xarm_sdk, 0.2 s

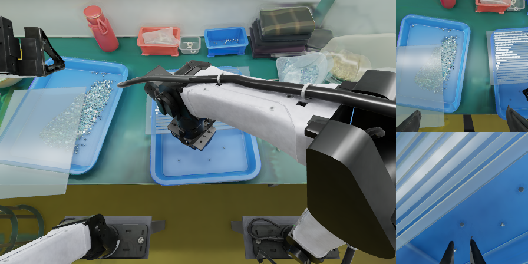R 243 16 52, 2 -4 -100, -57 -82 2, 15. L 276 275 312, 49 0 -87, 1 -100 1, 92. Camera 50 1 552, 40 0 -91, 0 -100 0
right.set_servo_cartesian([243.0, 16.1, 52.3, 178.9, -2.1, -35.0])
right.set_gripper_position(140)
left.set_servo_cartesian([275.8, 275.4, 311.5, 179.4, -29.4, 0.9])
left.set_gripper_position(850)

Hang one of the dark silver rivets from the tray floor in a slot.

right.set_servo_cartesian([244.3, 16.4, 48.6, 178.8, -1.8, -36.2])
right.set_gripper_position(142)
left.set_servo_cartesian([275.8, 275.4, 311.6, 179.4, -29.4, 0.9])
